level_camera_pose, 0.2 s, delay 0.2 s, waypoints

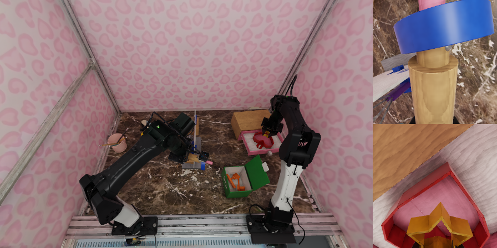R 441 746 536, -1 100 -3, 86 -1 -51, 27. L -9 616 336, 30 94 18, -35 29 -89, 27. Camera 873, -1 77 64, 100 2 0
R610687384499600497586499449027 L498654334530594518465529411027

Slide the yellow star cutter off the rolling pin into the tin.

R610686384500600497586499449017 L497655335526594521464529412017
